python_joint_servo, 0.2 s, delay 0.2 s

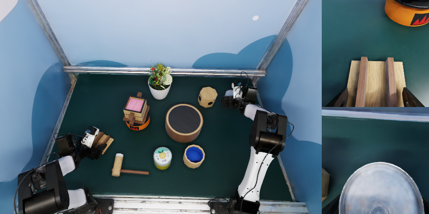R joints -12 130 85 1 -15 -14, 578 -389 32, 74 10 -66, 12 -99 -1, 94. L joints 24 79 18 9 37 37, 287 324 28, 69 -34 -64, -45 -90 0, 74. Camera -80 7 901, 56 1 -83, 3 -100 1
right.servo_j([-0.216, 2.271, 1.490, 0.020, -0.263, -0.239])
right.gripper.move(0.094)
left.servo_j([0.426, 1.381, 0.313, 0.162, 0.649, 0.649])
left.gripper.move(0.074)

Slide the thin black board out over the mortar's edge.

right.servo_j([-0.264, 1.988, 1.344, -0.135, -0.382, -0.197])
left.servo_j([0.356, 1.002, 0.450, -0.356, 0.596, 0.650])
left.gripper.move(0.075)
